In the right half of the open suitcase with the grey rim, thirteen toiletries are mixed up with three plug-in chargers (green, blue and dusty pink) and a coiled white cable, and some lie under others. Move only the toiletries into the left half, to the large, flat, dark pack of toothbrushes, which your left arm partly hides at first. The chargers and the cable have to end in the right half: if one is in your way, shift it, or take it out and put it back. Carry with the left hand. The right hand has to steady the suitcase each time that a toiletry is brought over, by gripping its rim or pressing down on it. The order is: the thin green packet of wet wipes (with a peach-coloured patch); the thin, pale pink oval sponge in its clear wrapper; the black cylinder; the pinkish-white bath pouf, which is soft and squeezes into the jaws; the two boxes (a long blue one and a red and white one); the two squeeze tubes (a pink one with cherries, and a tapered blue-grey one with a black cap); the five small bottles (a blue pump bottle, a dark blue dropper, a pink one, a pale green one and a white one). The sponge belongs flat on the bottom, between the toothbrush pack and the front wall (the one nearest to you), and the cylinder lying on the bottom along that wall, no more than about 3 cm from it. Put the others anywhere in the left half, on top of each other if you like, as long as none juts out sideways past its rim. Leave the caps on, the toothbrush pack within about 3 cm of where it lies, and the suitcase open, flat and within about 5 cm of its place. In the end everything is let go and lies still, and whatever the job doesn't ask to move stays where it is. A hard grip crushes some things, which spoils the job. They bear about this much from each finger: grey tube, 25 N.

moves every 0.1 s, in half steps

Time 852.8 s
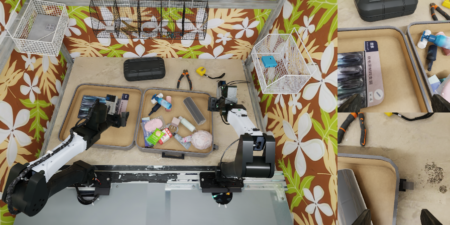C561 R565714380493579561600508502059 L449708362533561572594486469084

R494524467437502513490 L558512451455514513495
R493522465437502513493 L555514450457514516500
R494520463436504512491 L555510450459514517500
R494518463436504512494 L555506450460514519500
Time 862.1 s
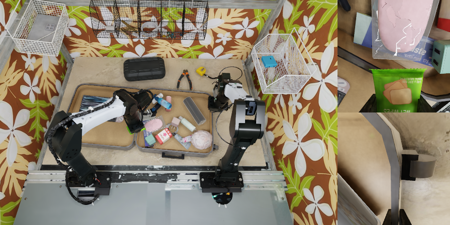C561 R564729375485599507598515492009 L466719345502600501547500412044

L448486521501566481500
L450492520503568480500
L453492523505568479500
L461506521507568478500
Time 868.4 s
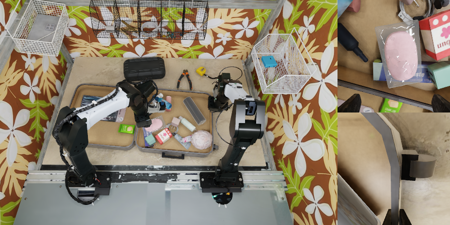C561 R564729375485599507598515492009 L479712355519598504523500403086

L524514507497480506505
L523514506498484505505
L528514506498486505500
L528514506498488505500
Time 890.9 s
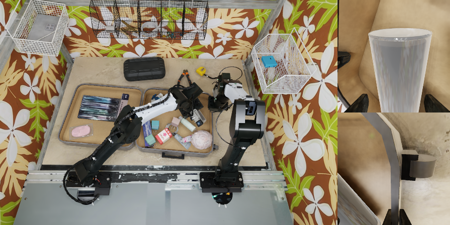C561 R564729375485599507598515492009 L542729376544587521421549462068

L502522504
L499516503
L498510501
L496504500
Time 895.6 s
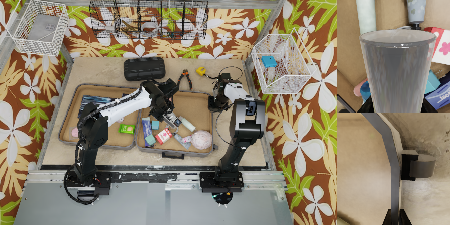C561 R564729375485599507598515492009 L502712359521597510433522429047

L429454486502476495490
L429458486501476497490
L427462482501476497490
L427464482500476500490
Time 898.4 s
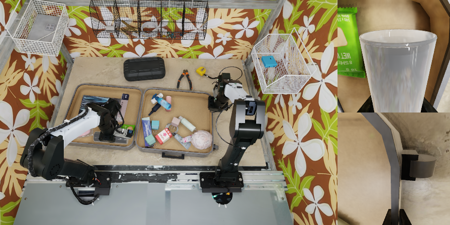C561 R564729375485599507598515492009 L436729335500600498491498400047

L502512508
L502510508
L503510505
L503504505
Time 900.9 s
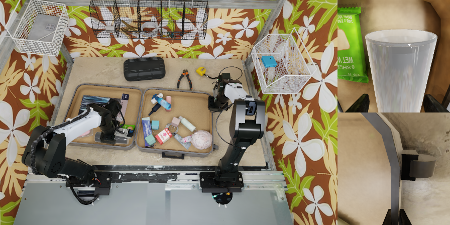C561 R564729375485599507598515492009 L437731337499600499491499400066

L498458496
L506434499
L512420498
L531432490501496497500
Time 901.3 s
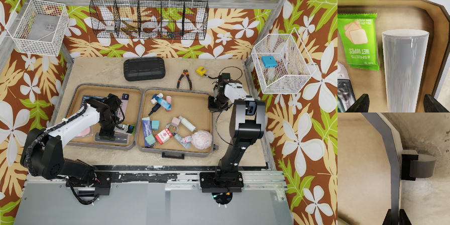C561 R564729375485599507598515492009 L438722339500600501491501400066

L551448482500492496500
L566470479500488496500
L573480484501484493500
L578488488502480490505
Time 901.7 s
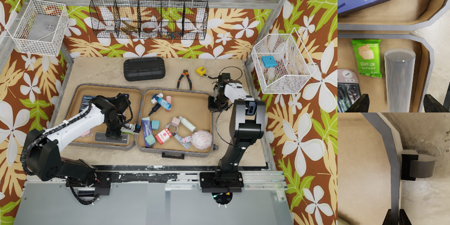C561 R564729375485599507598515492009 L448716336502600503492503400067

L580492493501478488505
L586492495500478487505
L590490499501478486500
L593490500500478484500
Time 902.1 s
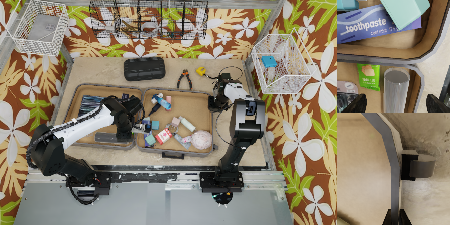C561 R564729375485599507598515492009 L460715335504600503499503400073

L593490500500478484500
L595490499500480482500
L596490501500480482500
L597490498500480482505
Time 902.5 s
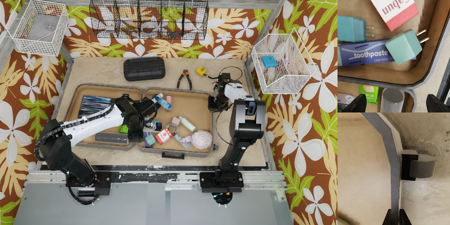C561 R564729375485599507598515492009 L473713334509600504506503400074

L598490500500480482505
L597492498498480483505
L597490498497482481500
L597490498495482482500
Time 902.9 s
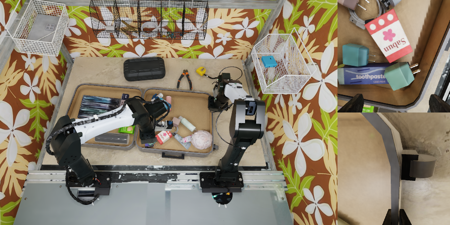C561 R564729375485599507598515492009 L485712334513599504513502401079

L597490498495482482500
L598490497495482482500
L596492494495484482500
L596492494495484482505
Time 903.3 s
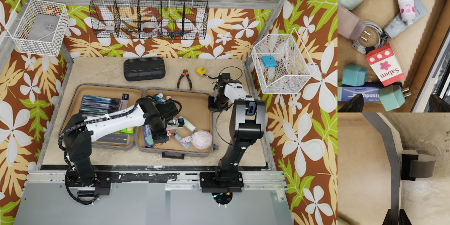C561 R564729375485599507598515492009 L500711334519598504521500402081

L596492494495484482505
L597492496493484483500
L597492496493484483500
L596492494492484484500
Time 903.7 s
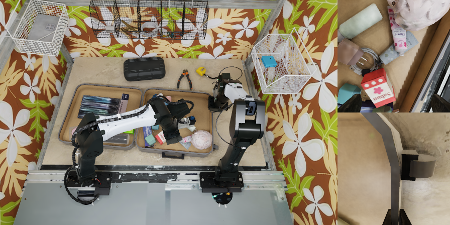C561 R564729375485599507598515492009 L514709334525597504527497404084

L593492491492486486500
L587494490491486487505
L573498488492488489505
L560500489491490491500
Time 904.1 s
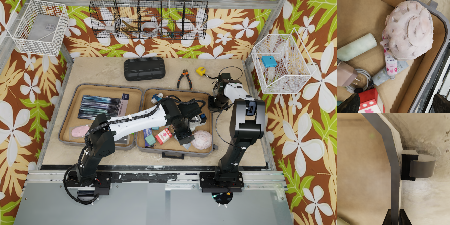C561 R564729375485599507598515492009 L526708333531595503532493406088

L540502490493492495500
L536502492494494494500
L534504491495494496500
L536504492495496496500
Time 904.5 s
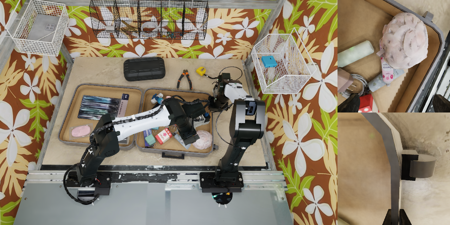C561 R564729375485599507598515492009 L531707333532595503535491407088

L536506492495496496500
L532506492495498496500
L529506491495498496500
L529504491495498496500
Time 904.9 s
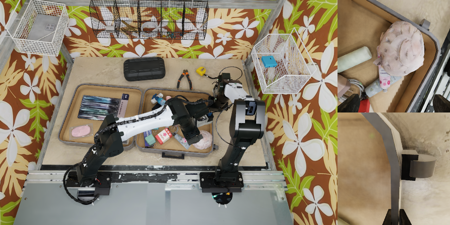C561 R564729375485599507598515492009 L534707333533594503537490407088

L528504492495498496500
L523506492
L518508491
L514508492
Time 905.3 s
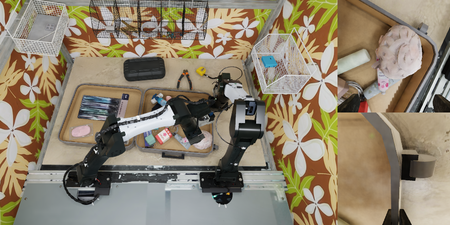C561 R564729375485599507598515492009 L535707333534594502538489408088

L514508492
L514508492
L516508492
L515506494
L512502498
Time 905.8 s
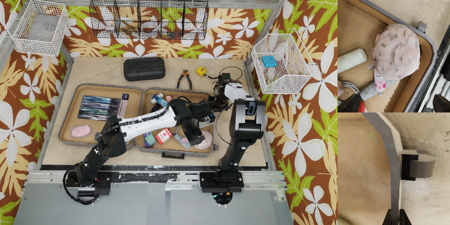C561 R564729375485599507598515492009 L536708332533594501537488408088

L510498502
L506496503
L504496503
L501496502
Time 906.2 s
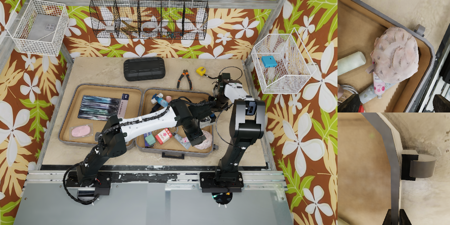C561 R564729375485599507598515492009 L537708332535594501537487408088

hold
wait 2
L505514502500492500500
L514530501502484499500
L522550502503480501500
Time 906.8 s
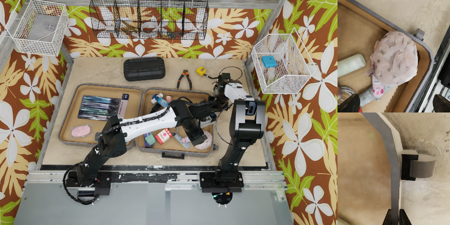C561 R564729375485599507598515492009 L538708332537593502539486409088

L524570503502478504500
L516560505500482504500
L514560509501488506500
L513552511503492505500
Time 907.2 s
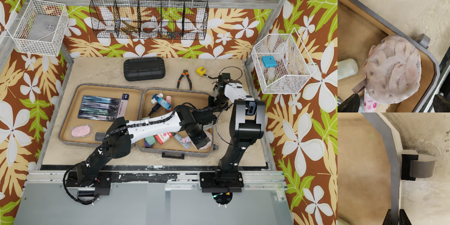C561 R564729375485599507598515492009 L542716332536593504546486413088

L516550512504494503500
L512536510
L511528508
L508524507
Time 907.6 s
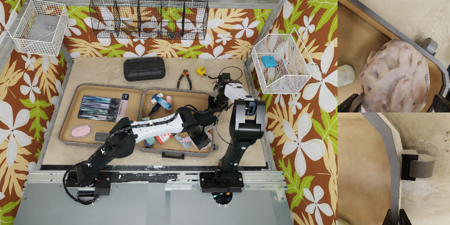C561 R564729375485599507598515492009 L545720333536593504548486413088

L508528507
L507534505
L507532505
L508526507
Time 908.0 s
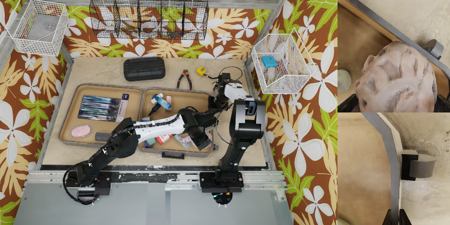C561 R564729375485599507598515492009 L546724333535593504548486413088

L511520508
L508512507
L503510505
L500508504
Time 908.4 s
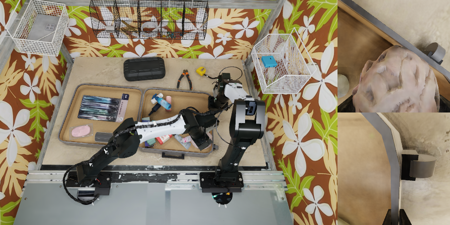C561 R564729375485599507598515492009 L547725333536593504548486413088

L500508504
L499508503
L497508504
L499508503
L499508503
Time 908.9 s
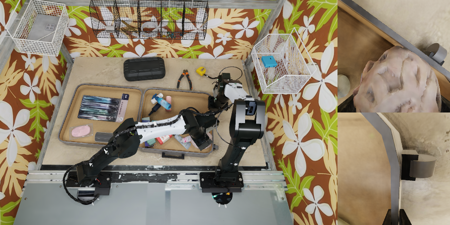C561 R564729375485599507598515492009 L547725333536593506548487413088

L498506501
hold
hold
hold
L500498500500502500495
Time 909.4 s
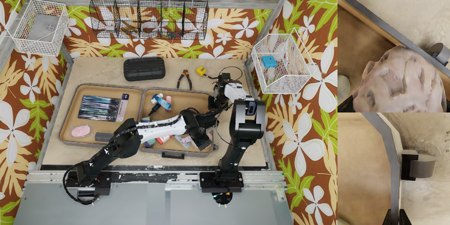C561 R564729375485599507598515492009 L547727334535594506548488413088

L500498500500502500495
L500498500500502500492
L500498500500500500492
L500498500500500500492
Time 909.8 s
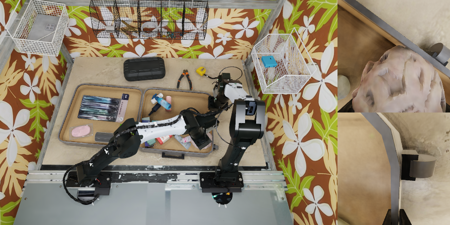C561 R564729375485599507598515492009 L547726334535594506548488413079

L500498500500500500492
L500498500500500500492
L500498500500500500492
L500500500498500501492
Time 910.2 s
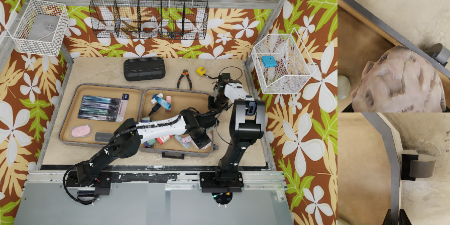C561 R564729375485599507598515492009 L547726334535593506548488413071

L499500498498500501492
L499502498498500501492
L497504499500500500495
L497504499500500500506
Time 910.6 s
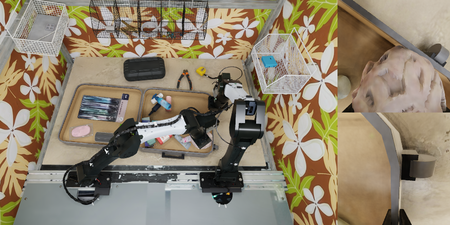C561 R564729375485599507598515492009 L547726334535593506548488413071

L497504499
L497504499
hold
hold
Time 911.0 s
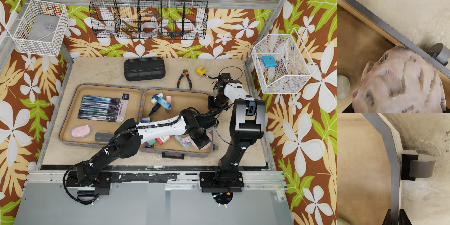C561 R564729375485599507598515492009 L547727334535594506548488413071

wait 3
L500496500
L500496500
L500496500
L500496500
L500496500
L500496500
L500496500
L500496500
L500496500
L500496500
L500496500
L498496501
L500496500
L500496500
L500496500
L500496500
hold
L500496500
L497474499
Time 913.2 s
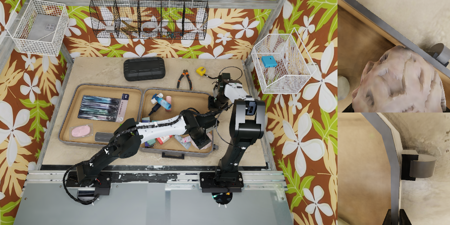C561 R564729375485599507598515492009 L547727334535594506548488413071

L496452500
L484430504
L476418510499496498500
L455424517499492498500
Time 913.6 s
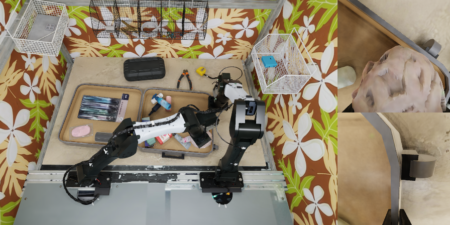C561 R564729375485599507598515492009 L544719333533594505549488414071

L445424525501490497500
L432436534501486497500
L425450542499484498500
L422470541497482499500
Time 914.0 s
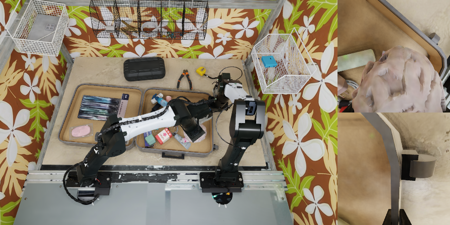C561 R564729375485599507598515492009 L534709337534594508553488416071

L423478539497484499500
L426484535499484498500
L431480537500484496500
L434482538501484493500
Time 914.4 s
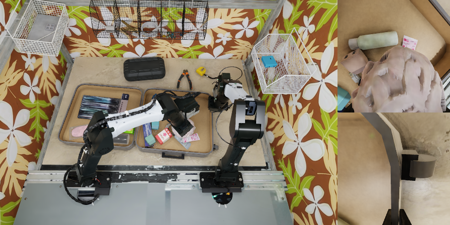C561 R564729375485599507598515492009 L522707341530595509560488421071

L436486541502484492500
L434492542502484492500
L436494541503486494500
L436494541503486494500
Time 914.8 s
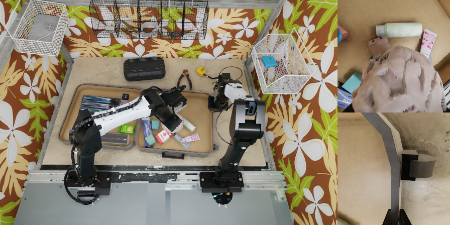C561 R564729375485599507598515492009 L510706346529595511567488427071

L436494541503488494500
L435494539503488494500
L432496539506490494500
L434496538506490494500
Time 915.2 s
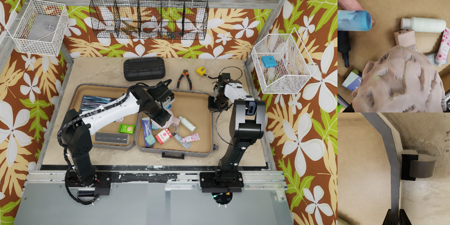C561 R564729375485599507598515492009 L496705352528595515574489434071

L434498538506490494500
L433496540506490494500
L432498539505490497500
L432498539505490497500
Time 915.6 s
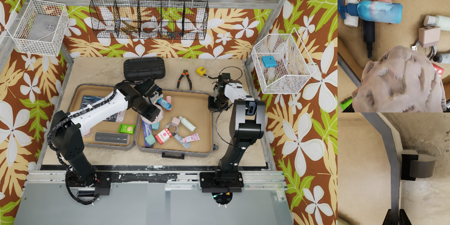C561 R564729375485599507598515492009 L485704357527595518579489439071

L431500537505492497500
L428502536505492497500
L428502536506490499500
L431500537506492499500
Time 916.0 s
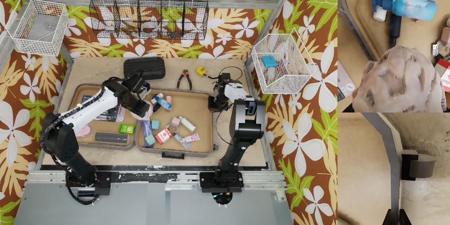C561 R564729375485599507598515492009 L471704363524595521584491447071

L431500537506492499500
L428502536506492499500
L428504534505490502500
L429502533505492502500
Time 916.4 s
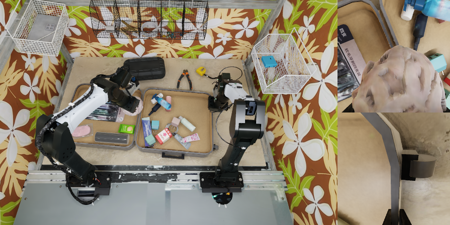C561 R564729375485599507598515492009 L459704369521595524588492453071

L430502535505492502500
L425504533505492502500
L424504532505490502500
L426504531505492502500
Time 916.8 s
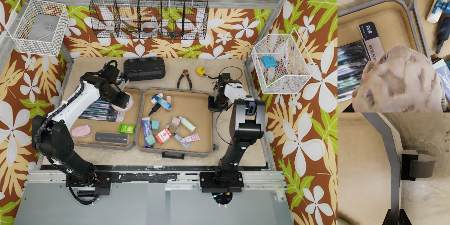C561 R564729375485599507598515492009 L446704374517595527592495461071

L428502531504492500500
L428502534504492500500
L428502536503492501500
L429502538504492503500
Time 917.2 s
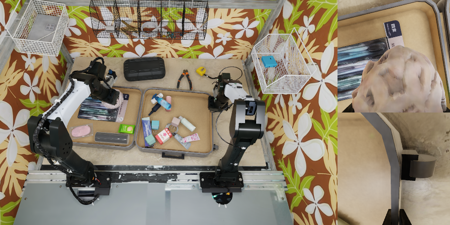C561 R564729375485599507598515492009 L435703377514595529594496467071

L431502541504492503500
L429510540501492502500
L427514541499492503500
L424516541498492501500
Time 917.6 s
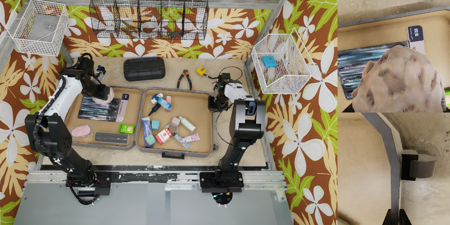C561 R564729375485599507598515492009 L422702383509594532597499475071

L427514541500492500500
L426518540500492500500
L428520539500492500500
L429526540498490501500
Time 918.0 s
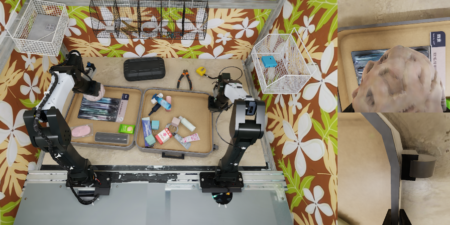C561 R564729375485599507598515492009 L409703388506594533599500483071

L429530540500490500500
L429538540500490500500
L429544540500490500500
L451534535
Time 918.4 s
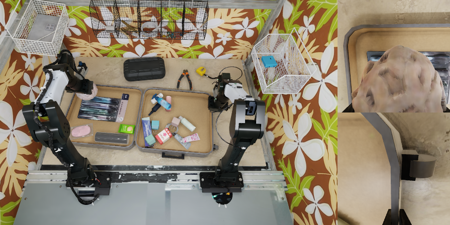C561 R564729375485599507598515492009 L398707392503595531600500491071

L467542531
L480548526
L479556525
L482556517
